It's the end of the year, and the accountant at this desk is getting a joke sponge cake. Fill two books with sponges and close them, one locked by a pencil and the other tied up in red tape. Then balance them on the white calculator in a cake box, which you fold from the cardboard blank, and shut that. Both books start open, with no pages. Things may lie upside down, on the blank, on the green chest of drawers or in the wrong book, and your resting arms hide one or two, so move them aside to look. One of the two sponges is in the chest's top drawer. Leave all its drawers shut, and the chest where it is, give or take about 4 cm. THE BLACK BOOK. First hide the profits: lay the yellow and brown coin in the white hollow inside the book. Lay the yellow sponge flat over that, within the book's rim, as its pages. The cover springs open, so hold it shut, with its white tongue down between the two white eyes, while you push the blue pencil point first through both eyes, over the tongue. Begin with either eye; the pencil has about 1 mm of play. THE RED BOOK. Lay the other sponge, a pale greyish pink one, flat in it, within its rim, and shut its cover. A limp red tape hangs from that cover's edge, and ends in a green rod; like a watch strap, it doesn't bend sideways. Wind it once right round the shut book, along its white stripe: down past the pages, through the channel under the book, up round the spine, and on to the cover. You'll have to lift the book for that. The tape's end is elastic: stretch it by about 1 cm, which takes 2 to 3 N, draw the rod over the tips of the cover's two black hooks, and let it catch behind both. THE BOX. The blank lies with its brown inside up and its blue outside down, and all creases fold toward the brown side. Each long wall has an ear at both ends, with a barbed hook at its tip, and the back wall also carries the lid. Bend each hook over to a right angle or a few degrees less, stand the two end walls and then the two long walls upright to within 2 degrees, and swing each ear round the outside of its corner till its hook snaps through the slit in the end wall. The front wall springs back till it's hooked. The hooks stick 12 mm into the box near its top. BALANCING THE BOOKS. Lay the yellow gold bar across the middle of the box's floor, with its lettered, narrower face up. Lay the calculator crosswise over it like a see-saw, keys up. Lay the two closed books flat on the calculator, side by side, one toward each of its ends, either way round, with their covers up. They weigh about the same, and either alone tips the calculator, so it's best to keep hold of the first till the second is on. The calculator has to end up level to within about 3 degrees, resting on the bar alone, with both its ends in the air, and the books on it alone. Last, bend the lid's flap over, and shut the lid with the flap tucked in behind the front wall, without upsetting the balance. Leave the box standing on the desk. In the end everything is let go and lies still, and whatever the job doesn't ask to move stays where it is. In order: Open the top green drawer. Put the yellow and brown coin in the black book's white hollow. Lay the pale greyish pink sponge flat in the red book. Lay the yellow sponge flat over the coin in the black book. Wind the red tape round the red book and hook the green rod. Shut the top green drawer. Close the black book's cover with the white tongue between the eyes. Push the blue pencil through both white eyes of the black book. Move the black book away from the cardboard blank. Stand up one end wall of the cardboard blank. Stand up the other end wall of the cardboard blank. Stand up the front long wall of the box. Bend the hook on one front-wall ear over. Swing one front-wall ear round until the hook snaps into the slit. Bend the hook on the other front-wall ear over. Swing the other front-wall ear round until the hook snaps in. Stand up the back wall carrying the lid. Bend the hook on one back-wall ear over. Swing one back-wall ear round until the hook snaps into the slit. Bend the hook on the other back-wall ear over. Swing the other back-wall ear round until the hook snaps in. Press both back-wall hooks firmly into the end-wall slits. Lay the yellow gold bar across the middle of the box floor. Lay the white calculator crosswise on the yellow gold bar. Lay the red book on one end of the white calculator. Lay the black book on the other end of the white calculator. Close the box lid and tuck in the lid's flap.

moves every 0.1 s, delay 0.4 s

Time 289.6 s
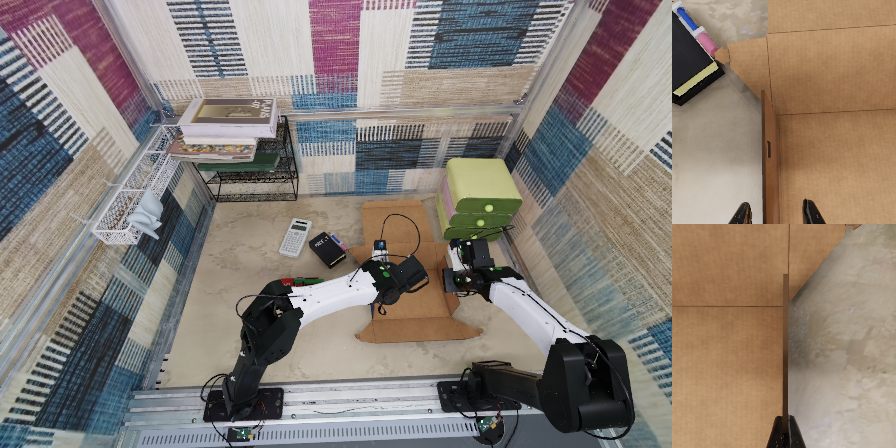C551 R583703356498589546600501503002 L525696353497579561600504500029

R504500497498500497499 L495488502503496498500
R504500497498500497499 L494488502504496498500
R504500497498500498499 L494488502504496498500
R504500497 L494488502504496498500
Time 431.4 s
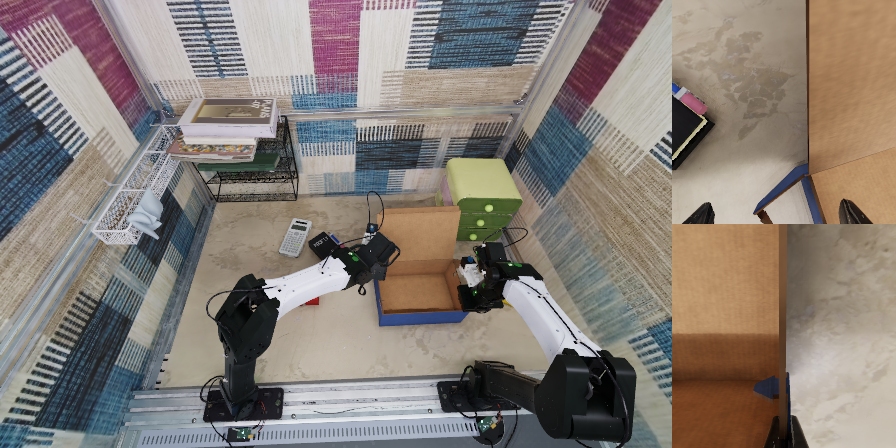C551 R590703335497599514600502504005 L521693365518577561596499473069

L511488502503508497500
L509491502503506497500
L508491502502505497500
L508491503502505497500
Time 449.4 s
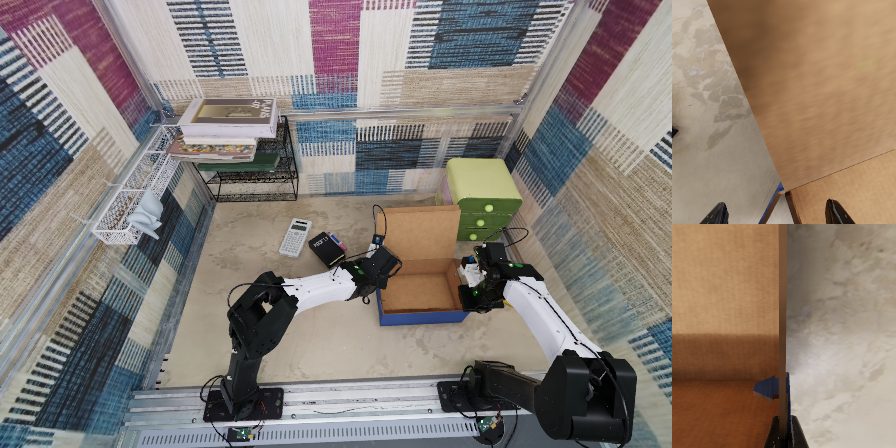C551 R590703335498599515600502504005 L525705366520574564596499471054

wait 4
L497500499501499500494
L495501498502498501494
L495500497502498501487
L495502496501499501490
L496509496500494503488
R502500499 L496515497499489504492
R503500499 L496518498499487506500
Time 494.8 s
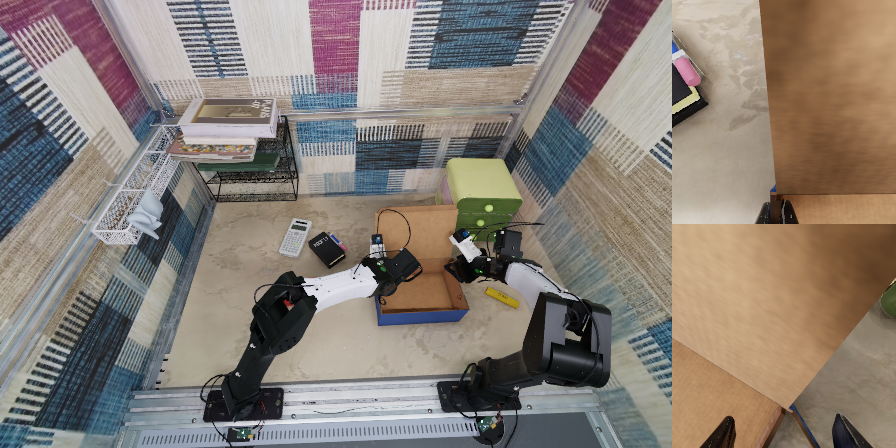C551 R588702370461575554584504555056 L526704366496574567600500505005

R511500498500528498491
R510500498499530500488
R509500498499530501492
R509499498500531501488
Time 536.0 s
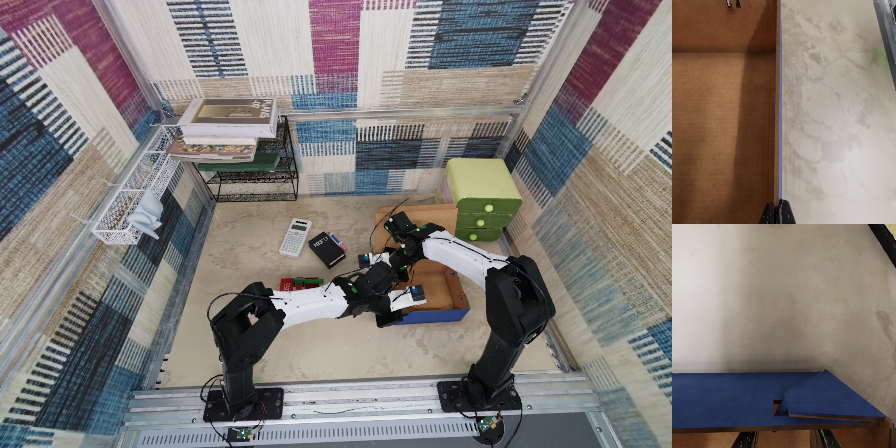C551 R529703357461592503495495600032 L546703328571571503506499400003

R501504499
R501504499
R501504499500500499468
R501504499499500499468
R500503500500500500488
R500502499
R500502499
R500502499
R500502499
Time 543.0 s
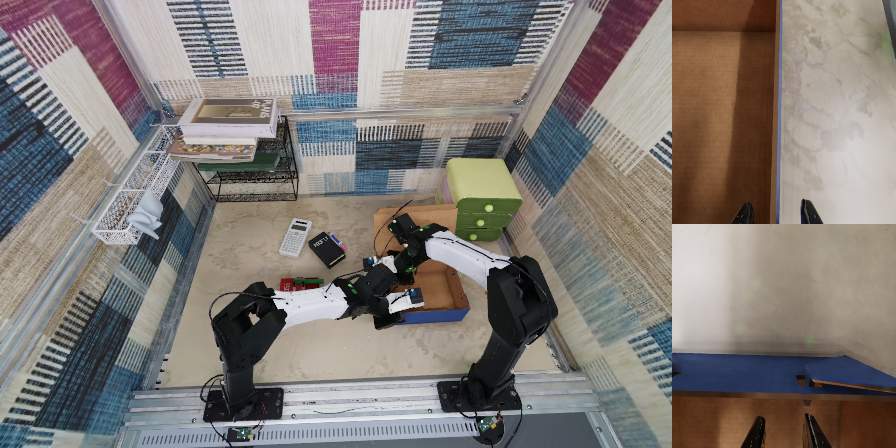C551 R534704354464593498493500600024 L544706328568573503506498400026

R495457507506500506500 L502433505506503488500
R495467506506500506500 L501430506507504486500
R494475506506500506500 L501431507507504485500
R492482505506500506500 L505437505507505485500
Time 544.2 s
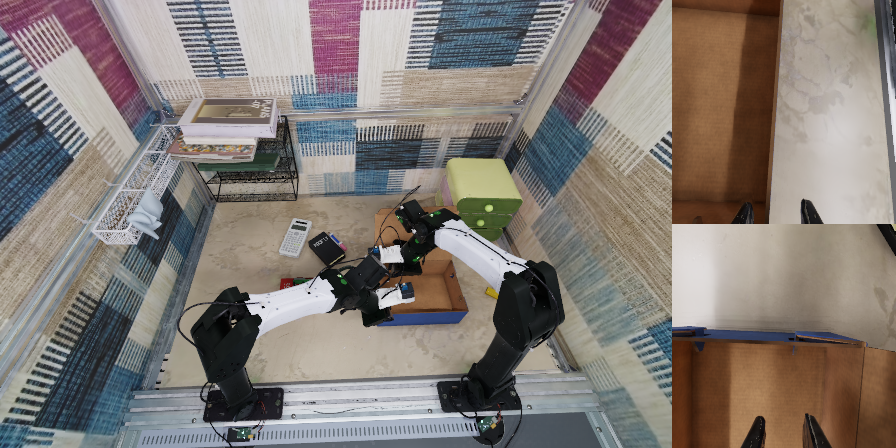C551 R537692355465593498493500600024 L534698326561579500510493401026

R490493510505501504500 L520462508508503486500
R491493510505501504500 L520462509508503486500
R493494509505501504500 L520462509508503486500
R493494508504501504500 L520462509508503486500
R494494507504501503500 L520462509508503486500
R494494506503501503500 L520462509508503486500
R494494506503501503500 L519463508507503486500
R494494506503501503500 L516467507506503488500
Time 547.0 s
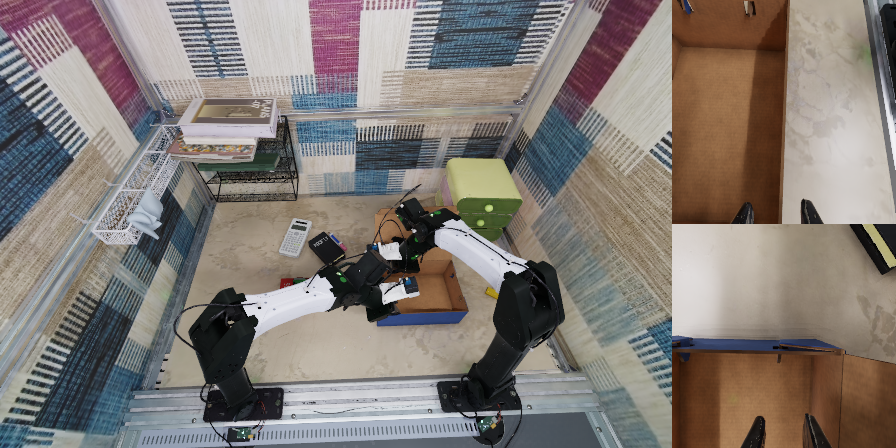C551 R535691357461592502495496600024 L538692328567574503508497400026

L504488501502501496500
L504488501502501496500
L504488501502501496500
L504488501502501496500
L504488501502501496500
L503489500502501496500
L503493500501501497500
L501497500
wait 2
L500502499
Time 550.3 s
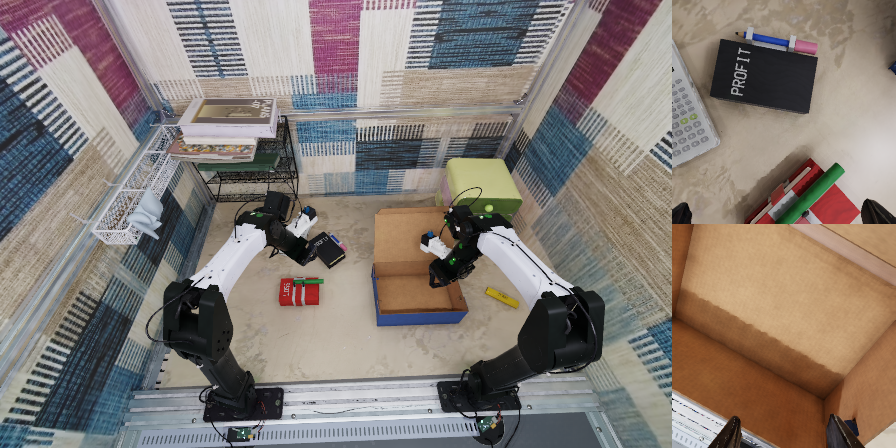C551 R570690346481598495589520542051 L469687375533589531578493438094

R538499499492538486500 L475549544499477505500
R539499502492538485500 L480538531499481504500
R538500503492538485500 L484528523500485504500
R538503502491538485500 L487521512499489503500
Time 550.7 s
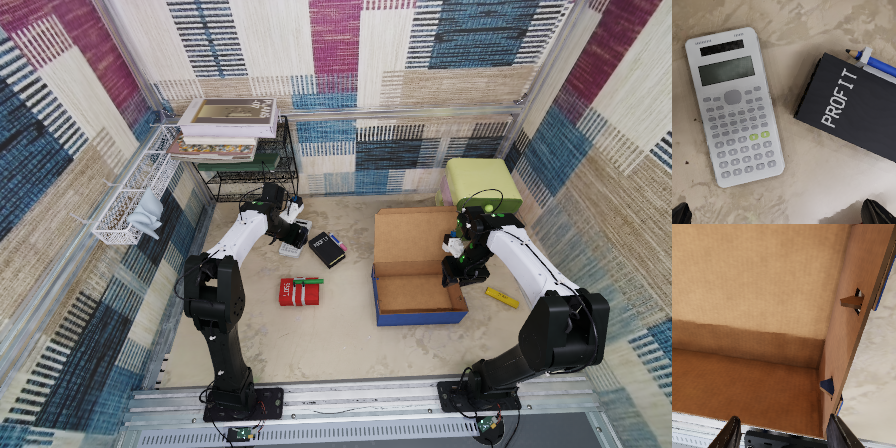C551 R580690344487599492599513505051 L459699394520591536591496458094

R538503501492538485500 L489517505498492503500
R539502502493538484500 L493514498496495502500
R539501502494538484500 L497511493495498501500
R539501503494538483500 L497512493495498502500
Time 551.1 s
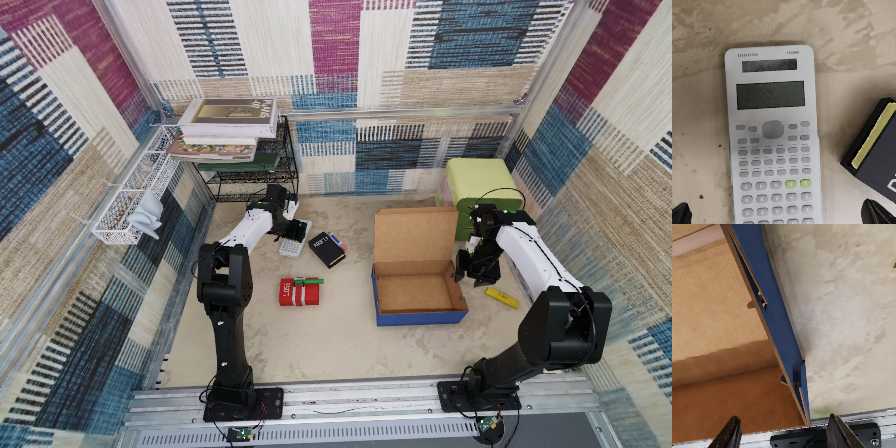C551 R589689346493599492594504467051 L455707403513591540596499472094

R540501502495539483500 L497512493495498502500
R540502503496538483500 L497512493495498502500
R540502502496538483500 L496512493495498502500
R541505505498538482500 L496512493495498502500
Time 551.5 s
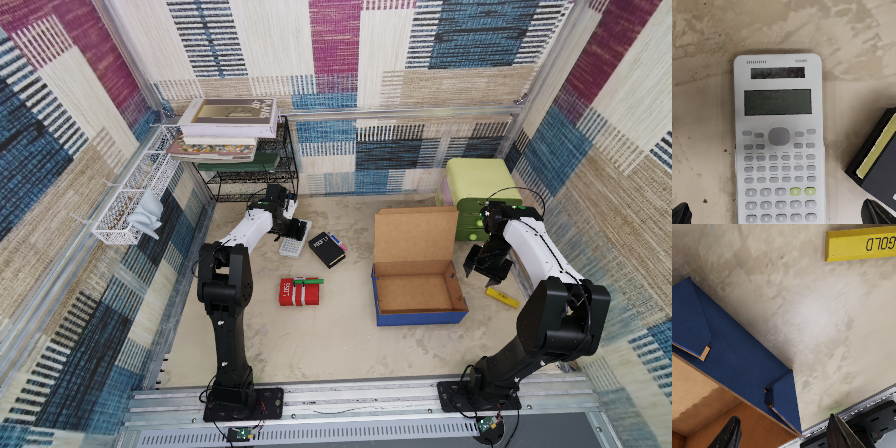C551 R598690348500599490575493434051 L455707404512590542596499474094

R541507508500538482500 L496512493495498502500
R540513506500538481500 L496511494496498502500
R538517506501538481500 L496511494496498502500
R534523502501538480500 L496511494496498501500
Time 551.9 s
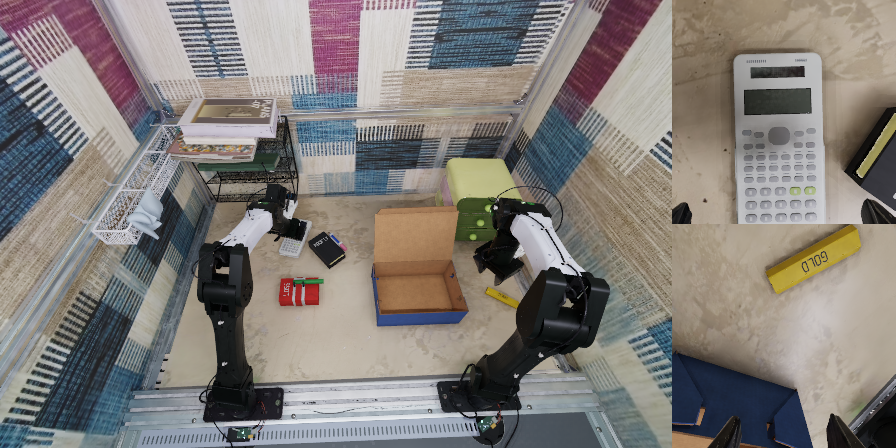C551 R608690350507599488544486411051 L455707404512590542596499474094

R530529498500538480500 L496511494496498502500
R525533496500538480500 L497511494496498501500
R522534497501538480500 L497511494496498501500
R519530498502534481500 L497511494496498502500
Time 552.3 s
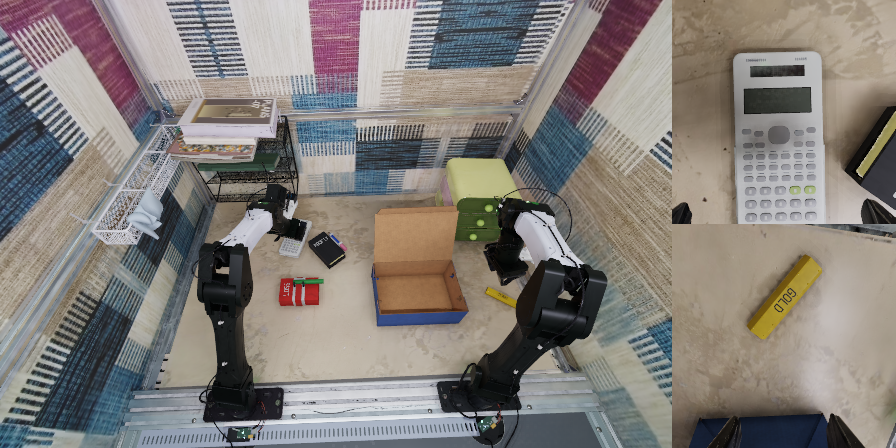C551 R616693352514598487507485401051 L455707404512590541596499474094

R516526498503530482500 L497511494496498502500
R514519497502522484500 L497511494496498502500
R512515497500516486500 L496511494496498502500
R511510497498510489500 L496511494496498502500
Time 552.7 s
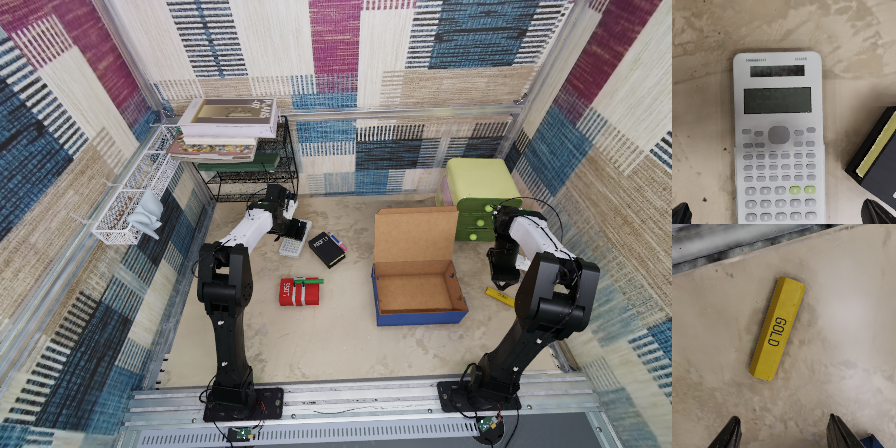C551 R620702352521596483470490405051 L455707404512590541596499474094

R510508496496505491500 L496511494496498501500
R509503495495502494500 L496511494496498501500
R507500494495500496500 L497511494496498501500
R507500494494500496500 L498511494496499501500
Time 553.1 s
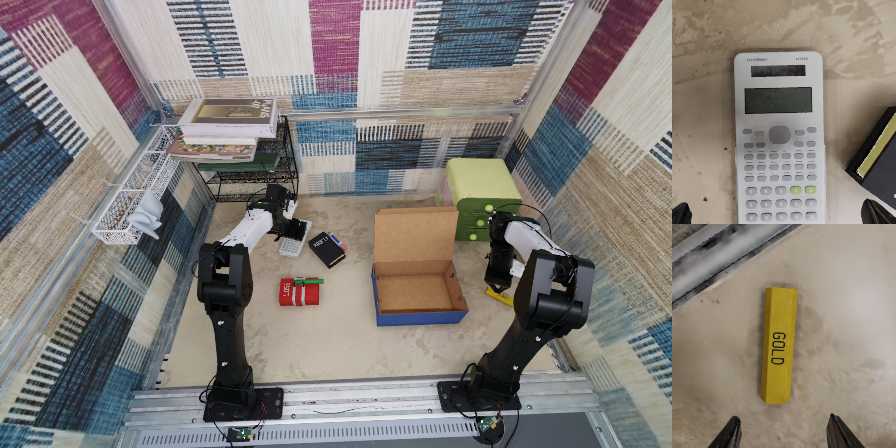C551 R622707352526595484449499414051 L455707404512590541597499474094

R507500494494500496500 L498511494496499501500
R507500494494500496500 L498511494496499501500
R507500494494500496500 L498511494496499501500
R507500494494500496500 L498511494496499501500
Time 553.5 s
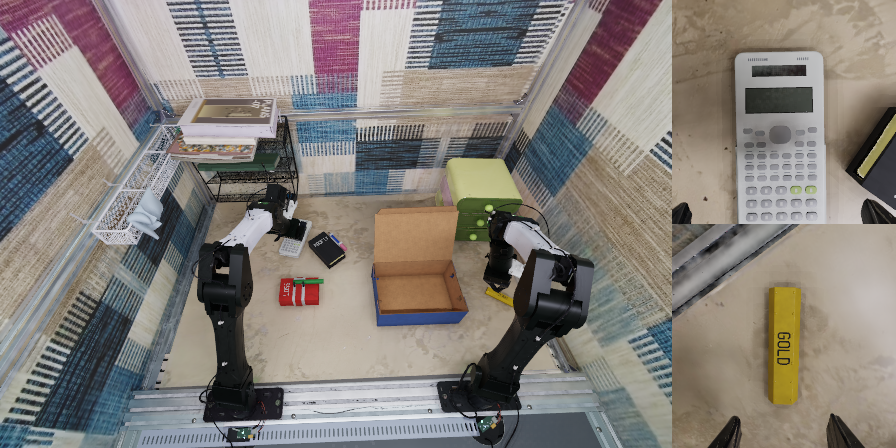C551 R622707353527595485446502416051 L455707404512590541597499474094

R507500494494499496500 L498511494496499501500
R505501495495499497500 L498511494496499501500
R504500496497500498500 L498510495496499501500
R503499497 L498510496497499501500
R503499498 L498509497
R503500498 L499508498
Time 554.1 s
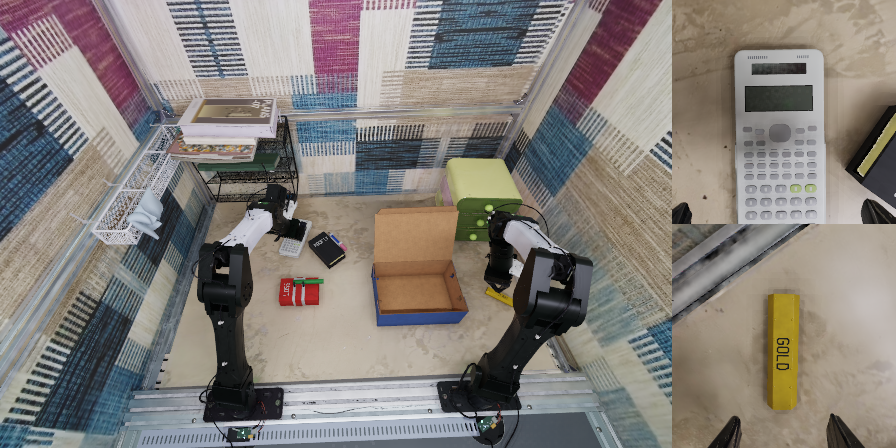C551 R623707352529594482446500416051 L454707404512591541597499475094

R502500499 L499507498
R502500499 L499507498
R502500499 L499507498
R503500499 L499507498
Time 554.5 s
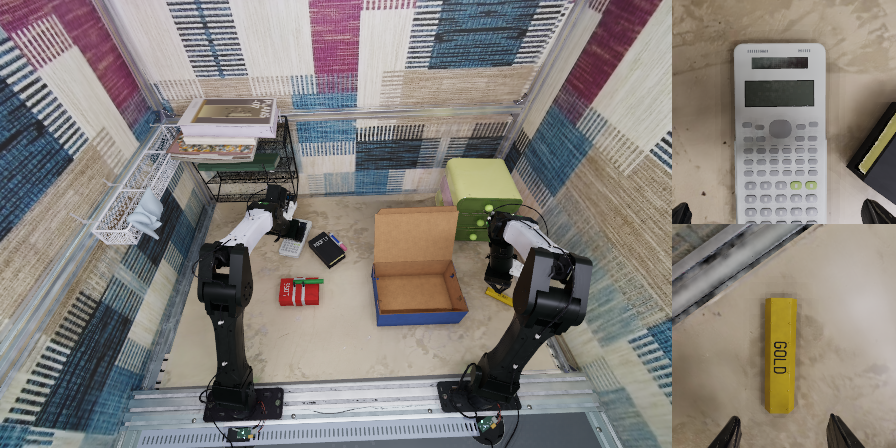C551 R623707352529594481446500416051 L454708403511591540597499475094

R503500499 L499507498
R502500499 L499507498
R502500498 L499506498
R502500499 L499503498
R502500499 L500502499
R502500499
R502500499 L500502499
R502500499
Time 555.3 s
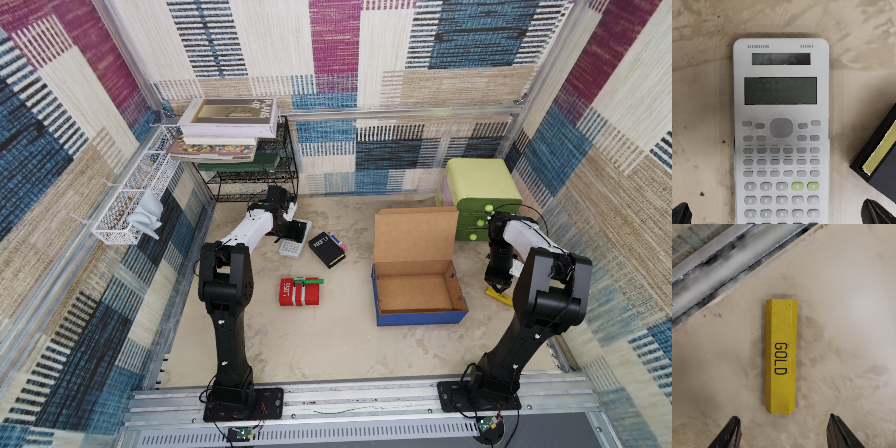C551 R623707352529594481446500416051 L454709403511592539597499476094

hold
hold
hold
hold
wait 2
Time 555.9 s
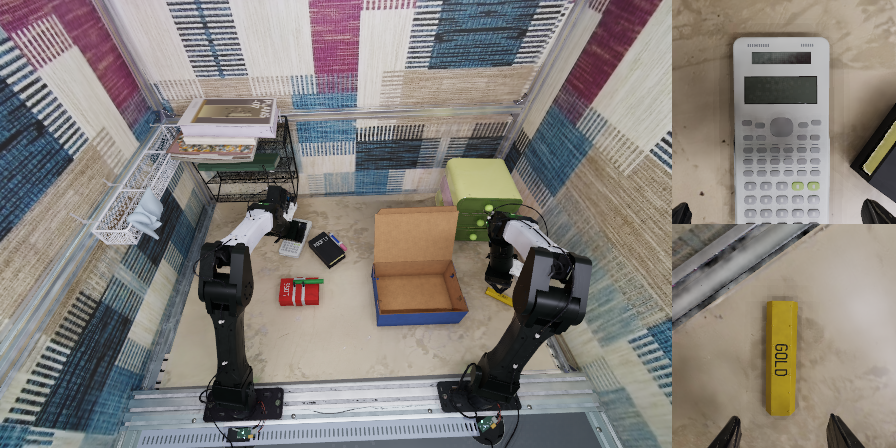C551 R624707352530593480446499416051 L454709403510592539597499476094

hold
hold
R501515499
R502526498499501500500
R502530498
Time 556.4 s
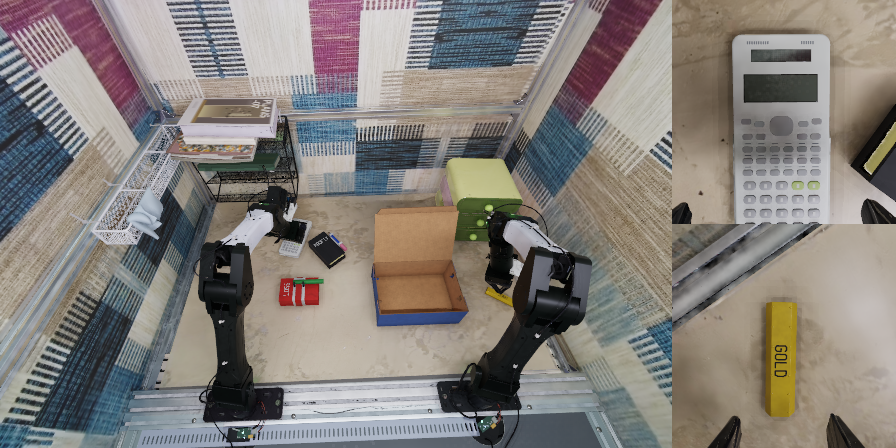C551 R624707352530593480446499416051 L454710403510592538597499476094

R503531498
R505526500501502500500
R505521500
R505518500
R504516498502500499500
R504515497
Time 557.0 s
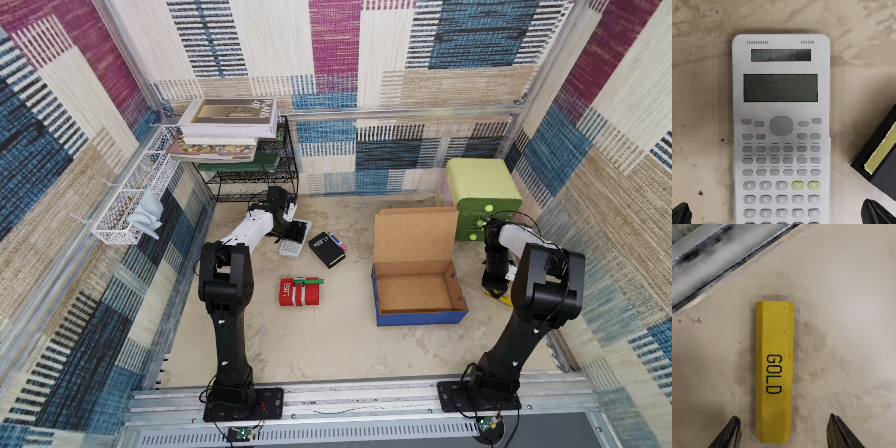C551 R624715351529593477446496416051 L454710403510592538597499476094

R504515497501499500500
R504511498
R503508499
R501506499
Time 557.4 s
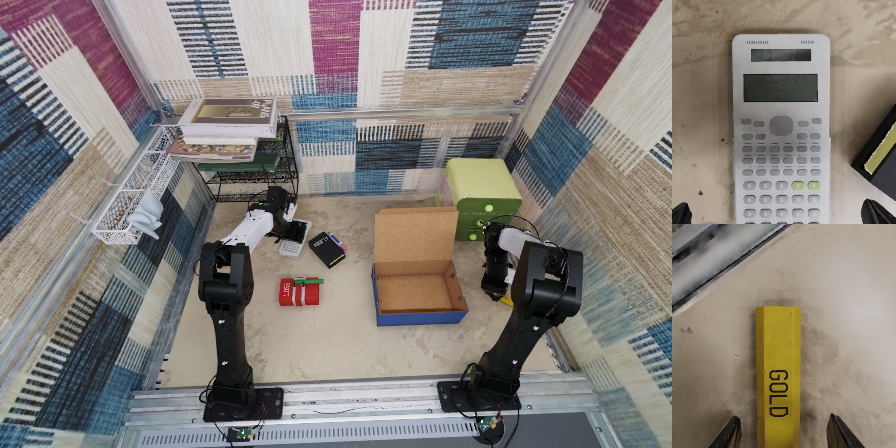C551 R625719350530593477444497417051 L454710403510592538597499476094

R499502500
R499498501502499500500
R499498501
R499498501
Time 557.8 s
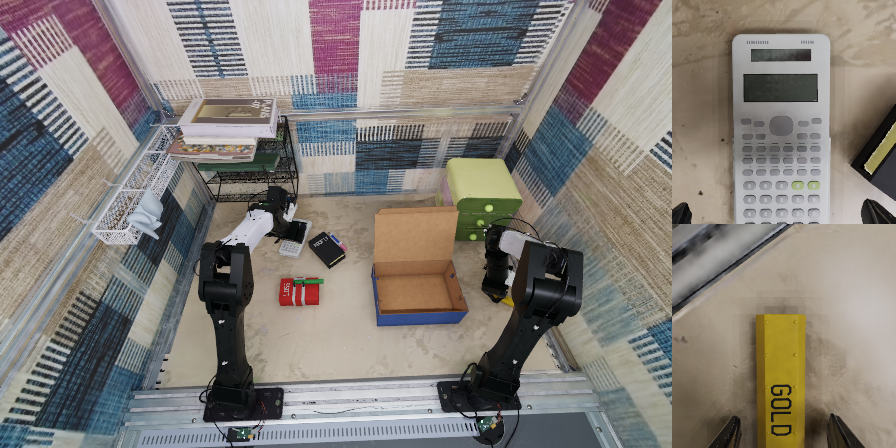C551 R626721350530593478444498417051 L454710403510592538597499476094

R499498501
R499498501
R499498501
R500498501
R500498501
R500498501
R499498501
R499498501
R499498501
hold
R500498501
R500498500501500500460
R500498500501500500460
R499498500501499500468
R499498500501499500476
R499498500501500500475
R500498500501500500475
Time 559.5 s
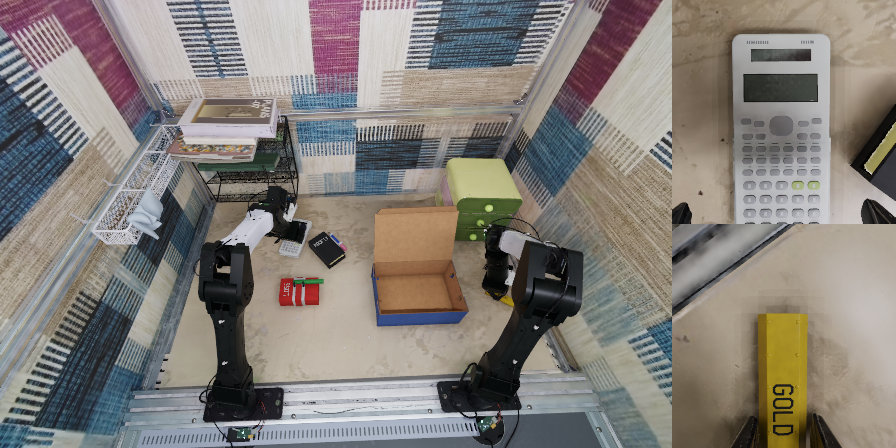C551 R626721350530593478444499417029 L454710403510592538597499476094

hold
hold
hold
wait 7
R500485501
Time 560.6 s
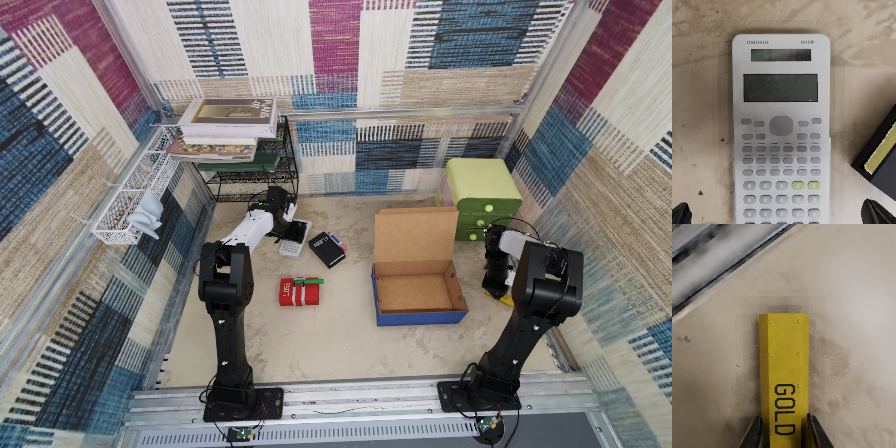C551 R626721350530593479444499417026 L454710403510592538597499476094

R500472502502500500490
R500453501
R500439502
R500426499499498500490
R498420493497498501490
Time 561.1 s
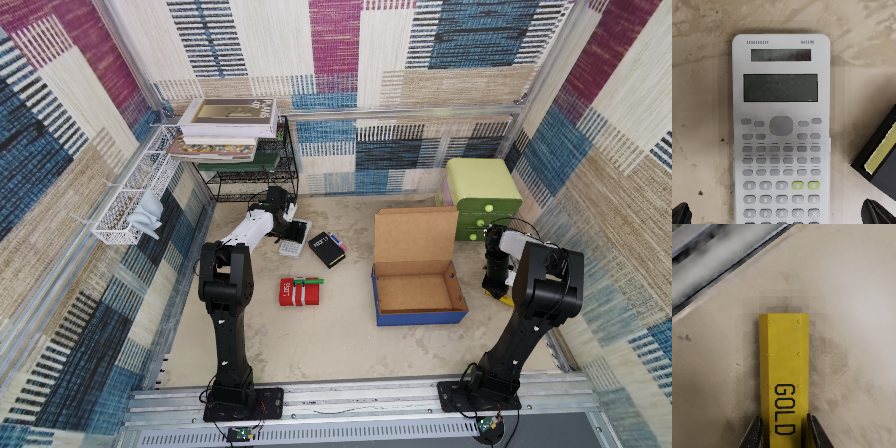C551 R626720350530593479444499417026 L454710403510592538597499476094

R489431489494488506490
R481443486493478510490
R469466482491469512490
R460480483490463513490
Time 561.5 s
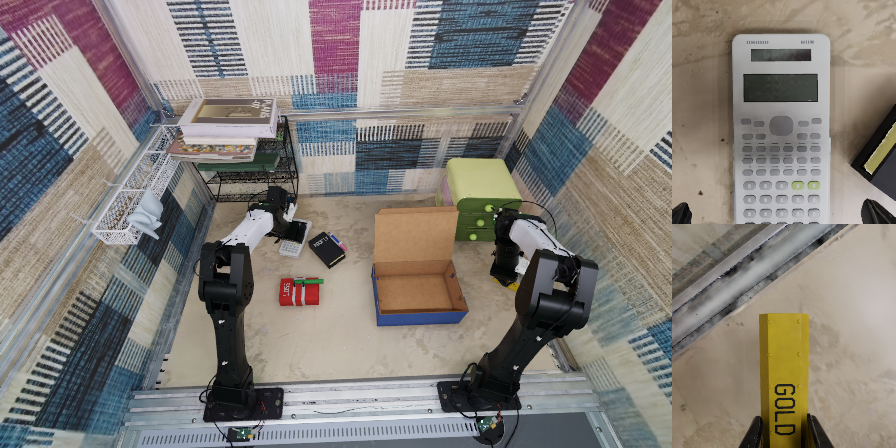C551 R627701354531594485445505417026 L454710403510592538597499476094

R454491491494460512490
R453498497497459511490
R455502500499459510490
R456502504501460509490
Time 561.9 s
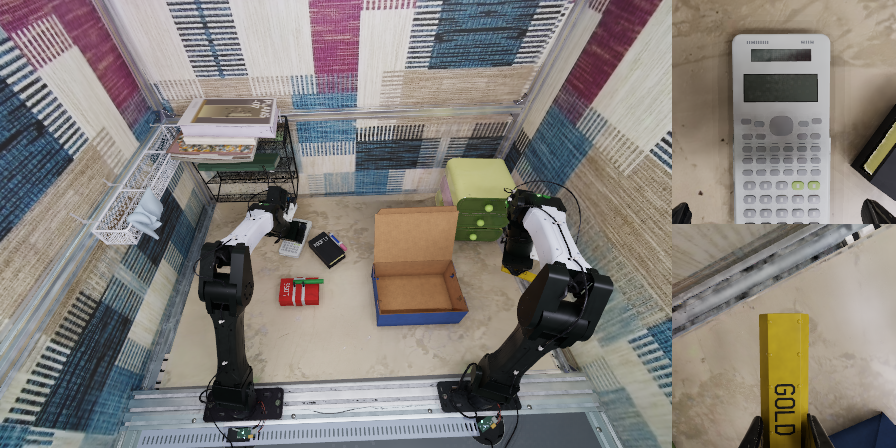C551 R623684352528596489462501408026 L454710403510592538597499476094

R456501506504460507490
R456501507505460506490
R455500507506459505490
R455500508506460505490
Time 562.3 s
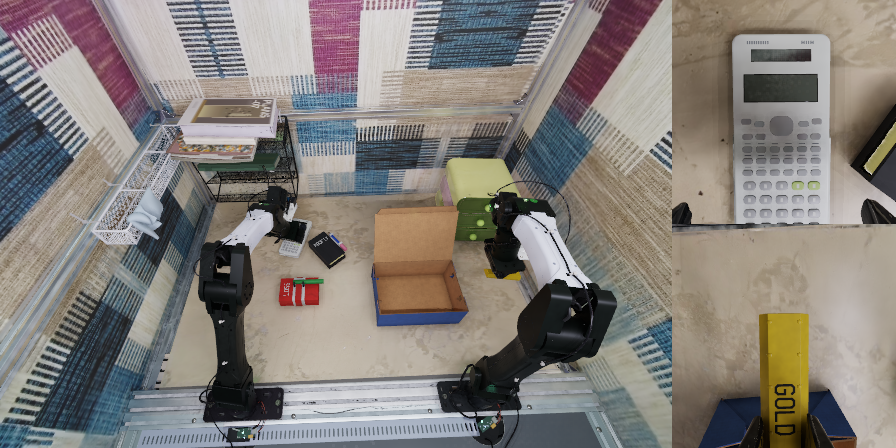C551 R608682349520598495502495400026 L454710403510592538597499476094

R455500509507460504490
R455500509508460503490
R454500509509460502490
R454499509510460501490
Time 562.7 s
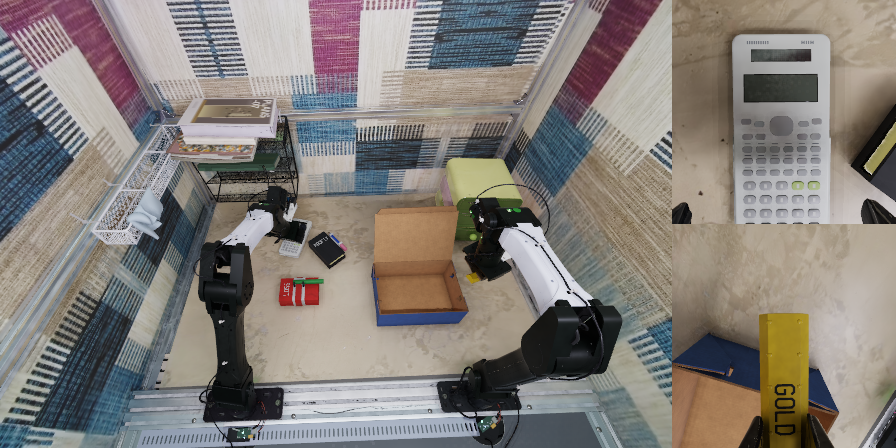C551 R594682347515599505542498409026 L454710403510592538597499476094

R455498511511461500490
R456498513512461498490
R457502514513462496490
R458505515515463494490
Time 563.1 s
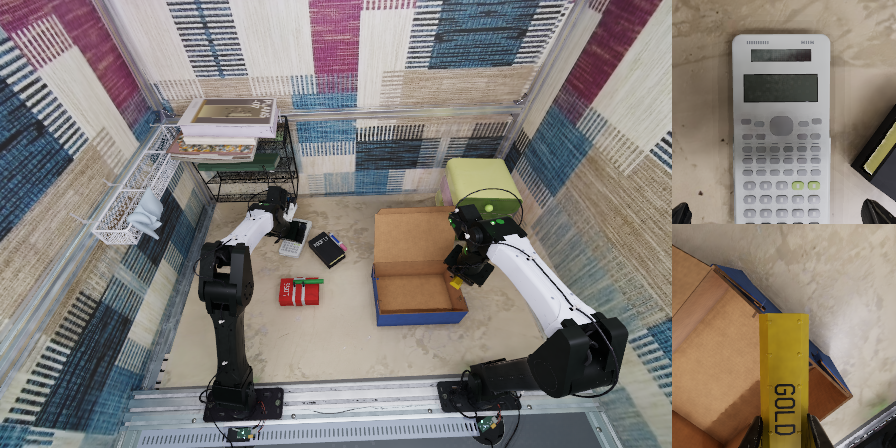C551 R581682346509599513575502434026 L454710403510592538597499476094

R466509516515467494490
R473510518514472495490
R481507520513479498490
R485504521512484499490
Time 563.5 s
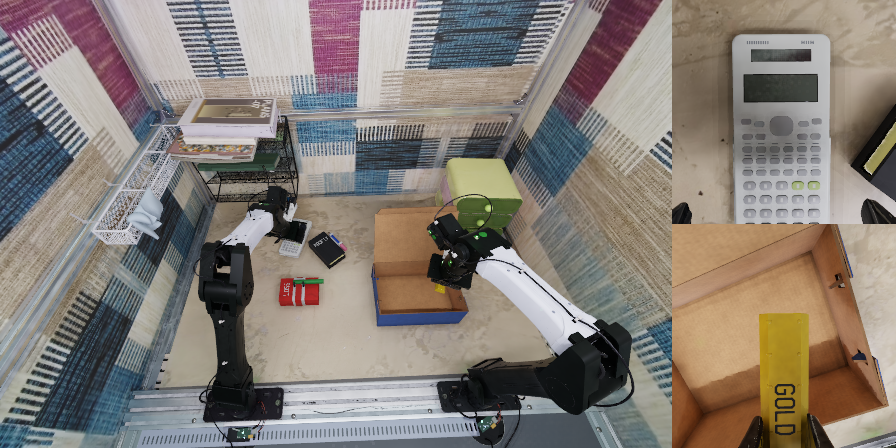C551 R568684344504597522595503470026 L454710403510592538597499476094

R487498520511490501490
R488494519510494502490
R488493517508497503490
R489494515505499504490
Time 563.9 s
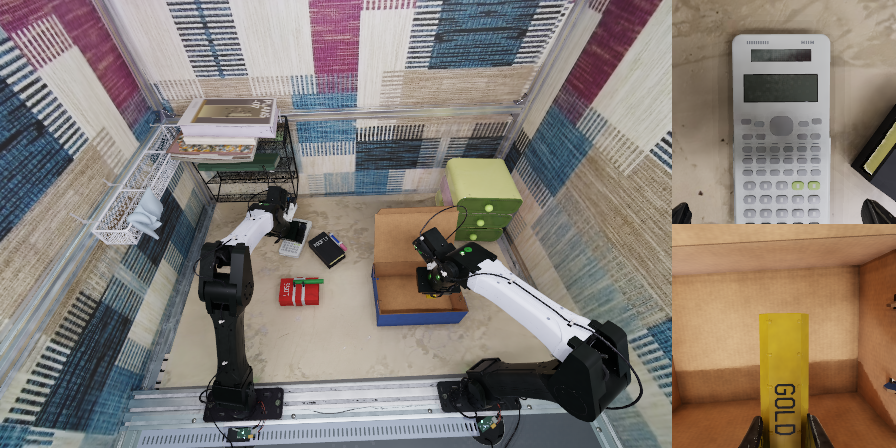C551 R562690343503596528600498498026 L454710403510592538597499476094

R489495513504500504490
R489495513504500504490
R489495513504500504490
R489495513505500504490
